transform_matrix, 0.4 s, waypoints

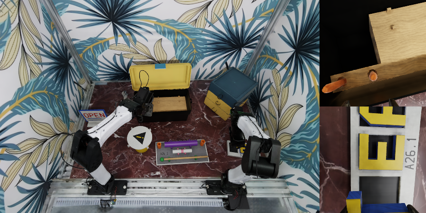R 218 -393 65, -11 -27 -96, -99 12 8, 55. L 377 107 176, 54 -11 -83, -19 -98 1, 37. Camera -146 11 974, 56 2 -83, 0 -100 -2
right matrix: -0.091 -0.989 -0.113 0.218 -0.957 0.118 -0.266 -0.393 0.276 0.084 -0.957 0.065; gripper: 0.055
left matrix: 0.818 -0.192 0.542 0.377 -0.155 -0.981 -0.114 0.107 0.554 0.009 -0.832 0.176; gripper: 0.037

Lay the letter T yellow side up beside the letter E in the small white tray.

right matrix: -0.115 -0.978 -0.176 0.205 -0.947 0.161 -0.276 -0.397 0.299 0.135 -0.945 0.043; gripper: 0.048
left matrix: 0.816 -0.187 0.548 0.379 -0.160 -0.982 -0.098 0.107 0.556 -0.007 -0.831 0.175; gripper: 0.038
